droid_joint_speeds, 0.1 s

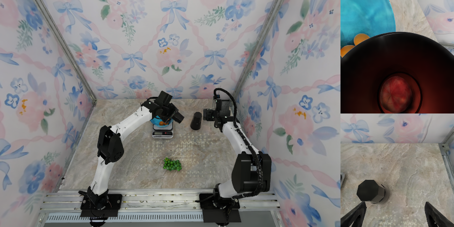R joints 0 86 66 -20 0 0, 438 -305 198, 76 -1 -65, -1 -100 0, 84. L joints -39 127 120 -44 4 -77, 446 -72 170, 44 -46 -77, 44 -64 63, 66. Camera -122 -48 885, 63 -1 -78, -1 -100 0

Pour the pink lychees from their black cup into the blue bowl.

[0.00, 0.00, 0.00, 0.00, 0.00, 0.00, 0.09, 0.18, -0.04, -0.29, 0.24, 0.45, -0.23, 0.73]
